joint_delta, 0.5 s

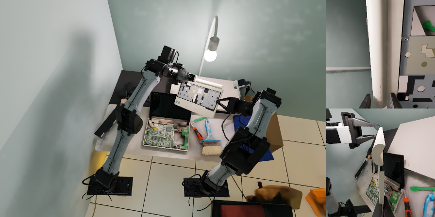R joints -36 95 83 -78 -66 -40, 332 -277 243, 53 74 -41, 33 -63 -70, 3. L joints -29 146 160 -61 29 82, 497 -140 217, 29 -71 -64, -73 27 -62, 28. Camera -121 -34 931, 51 2 -86, 2 -100 -1

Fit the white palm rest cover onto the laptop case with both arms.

R502499501499513502497 L500516526486503503472
